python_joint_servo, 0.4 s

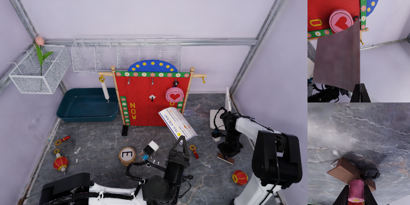R joints -9 106 67 -62 9 -32, 265 -378 33, -21 -11 -97, 38 -93 2, 19. L joints -80 102 55 73 -58 -62, 216 -98 316, 92 -33 22, -24 -3 97, 1. Camera -57 18 817, 66 -4 -75, -3 -100 2
right.servo_j([-0.158, 1.853, 1.170, -1.086, 0.157, -0.555])
right.gripper.move(0.019)
left.servo_j([-1.402, 1.773, 0.952, 1.271, -1.004, -1.078])
left.gripper.move(0.001)

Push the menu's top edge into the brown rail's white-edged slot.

right.gripper.move(0.041)
left.gripper.move(0.000)
